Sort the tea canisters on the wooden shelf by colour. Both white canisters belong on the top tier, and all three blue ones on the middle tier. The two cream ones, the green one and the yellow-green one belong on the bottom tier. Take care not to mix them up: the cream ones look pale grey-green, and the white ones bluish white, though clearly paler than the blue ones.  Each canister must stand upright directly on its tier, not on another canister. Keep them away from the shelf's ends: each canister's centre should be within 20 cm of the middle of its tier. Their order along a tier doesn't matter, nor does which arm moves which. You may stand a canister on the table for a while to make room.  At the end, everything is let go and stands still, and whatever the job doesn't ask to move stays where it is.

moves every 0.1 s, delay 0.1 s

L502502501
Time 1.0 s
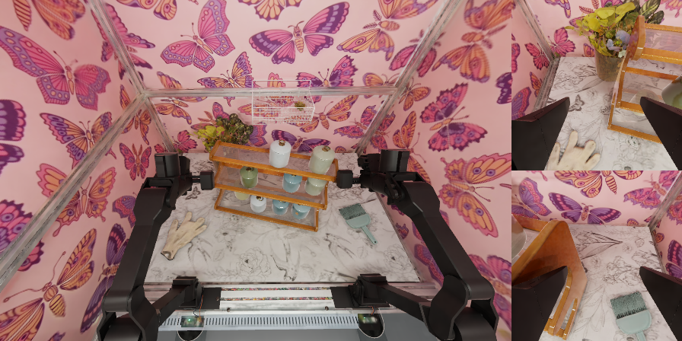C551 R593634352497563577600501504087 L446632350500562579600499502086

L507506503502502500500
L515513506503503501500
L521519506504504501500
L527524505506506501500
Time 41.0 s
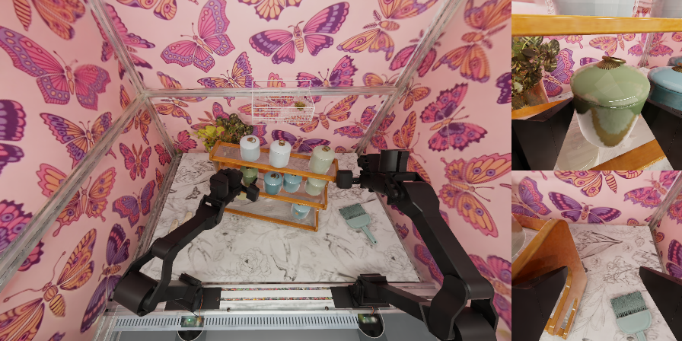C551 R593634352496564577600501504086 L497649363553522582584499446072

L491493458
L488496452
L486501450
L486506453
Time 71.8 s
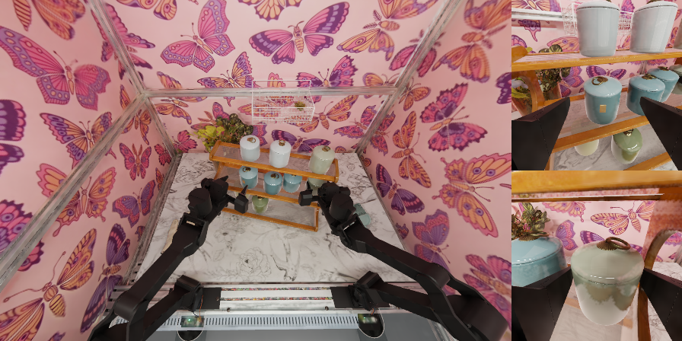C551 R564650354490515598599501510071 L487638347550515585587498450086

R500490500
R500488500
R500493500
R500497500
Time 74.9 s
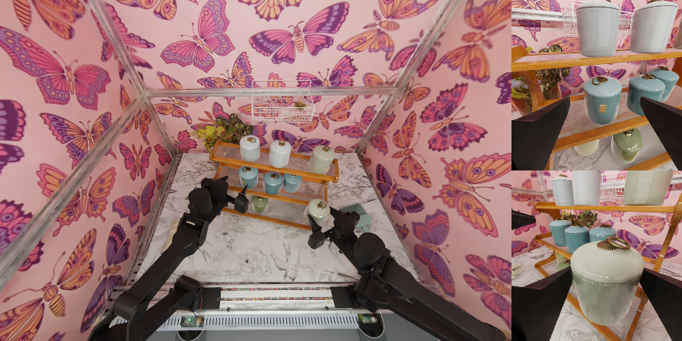C551 R556646319457514589590501543071 L487638347550515585587498450086

R484511505499497499490
R478516506499496499490
R473522505499495500490
R473526504499495500490
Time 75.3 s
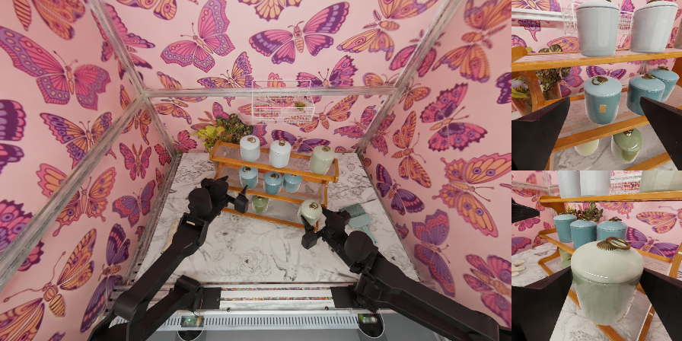C551 R549651321453515587588501547071 L487638347550515585587498450086

R473529501499495499490
R475529498500495499490
R479529495499495500490
R483528493499495500490
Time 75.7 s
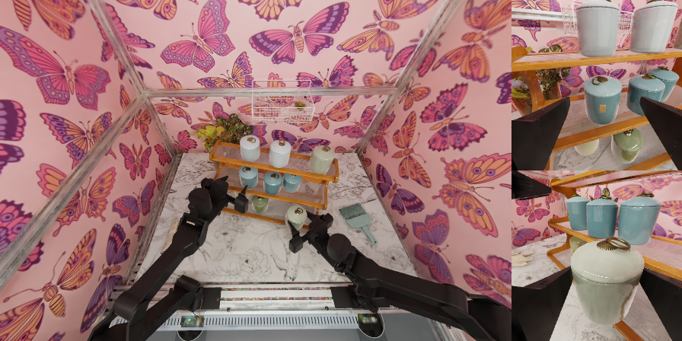C551 R539663321447517583584501554071 L487638347550515585587498450086

R488523493499495500490
R492517494500496500490
R496511496
R498504498
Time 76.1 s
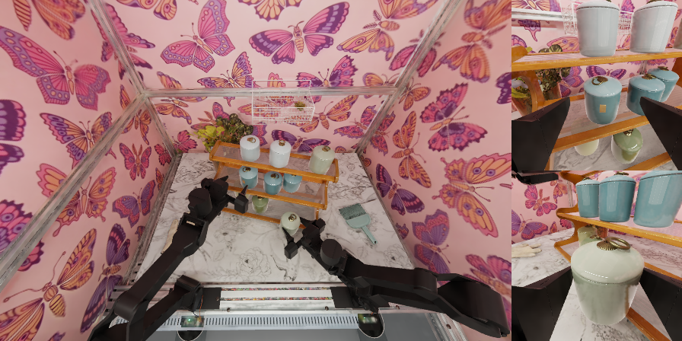C551 R535671318442517580581502558071 L487638347550515585587498450086

hold
hold
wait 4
R500502505500502500490
R499503510
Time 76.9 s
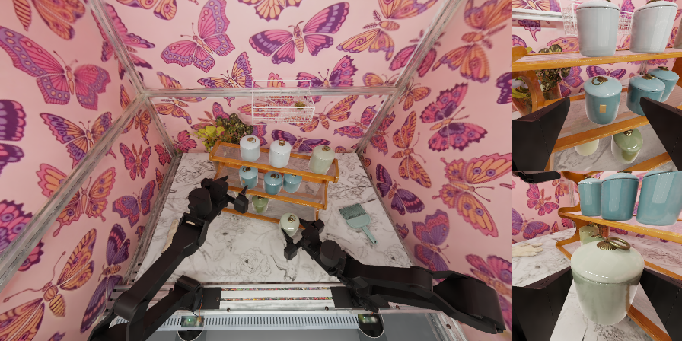C551 R534672318442518580581501559071 L487638347550515585587498450086

R498504513500503500490
R498504513501503500490
R497504512501503500490
R499504513501503501490
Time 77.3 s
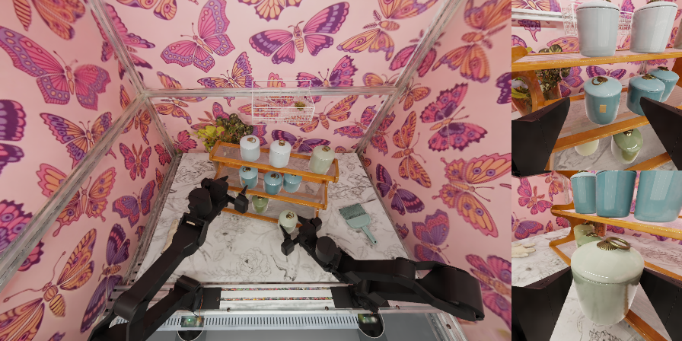C551 R534674323445517582583501555071 L487638347550515585587498450086

R499504513500503501490
R499504513500503500490
R498503513500503501490
R498505512501503501490
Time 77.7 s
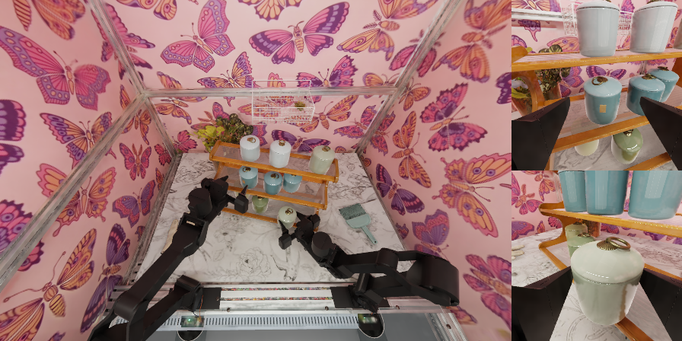C551 R534676328449517585586501551071 L487638347550515585587498450086

R498504512
R497504512501502500490
R498504513500503500490
R497504512500503500490
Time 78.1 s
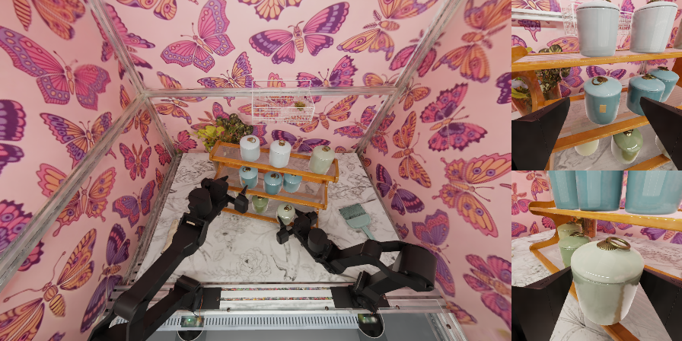C551 R533678333452516586588501548071 L487638347550515585587498450086

R498502507
R499503507501502501490
R499503508
R499501508501502501490
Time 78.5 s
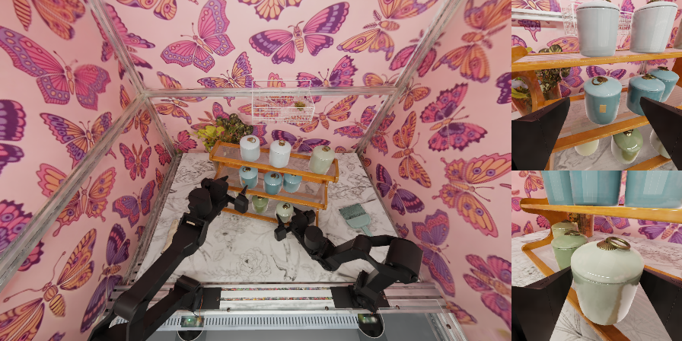C551 R532679336455515588589501545071 L487638347550515585587498450086

R499502507
R499502507500502500490
R499501507
R498501506
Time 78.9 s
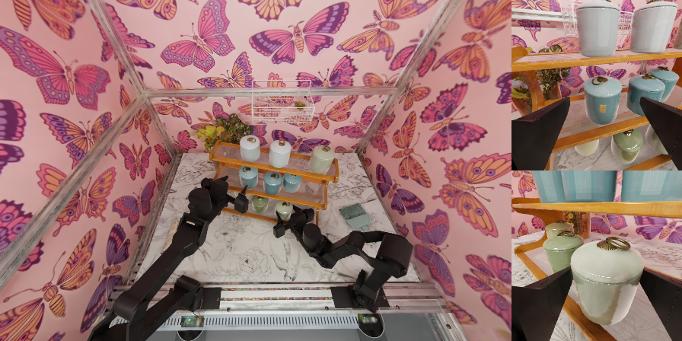C551 R532680339457515589590501543071 L487638347550515585587498450086

R499501503
R500502503500501500490
R499501504
R499501504
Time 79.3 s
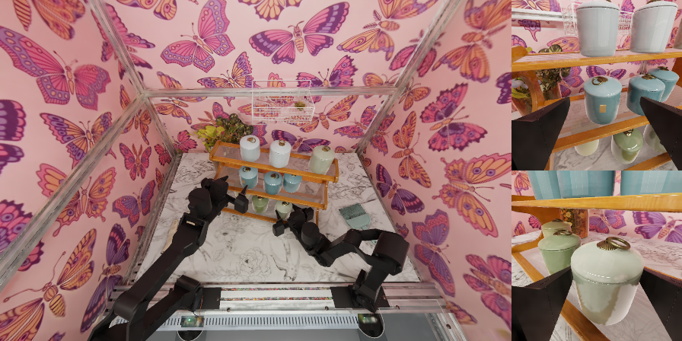C551 R532681341458515590591501542071 L487638347550515585587498450086

R500503503500501500490
R499502504
R499501503501501501490
R500502502
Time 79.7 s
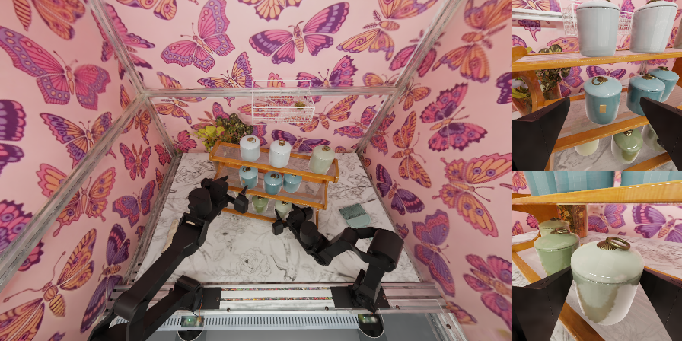C551 R532682342459515590591501541071 L487638347550515585587498450086

R499503501
R500504501
R499504501
R500504501
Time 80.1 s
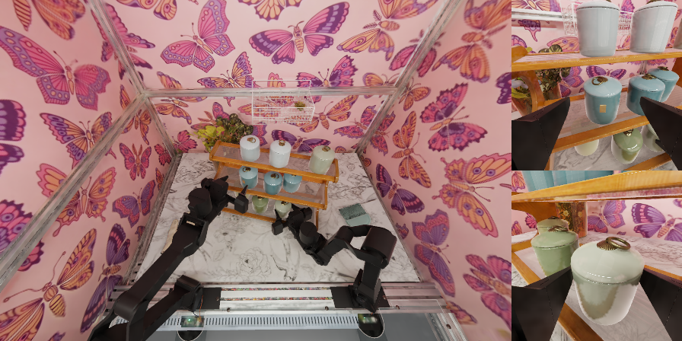C551 R532684343460514590591501541071 L487638347550515585587498450086

R499503500
hold
hold
hold
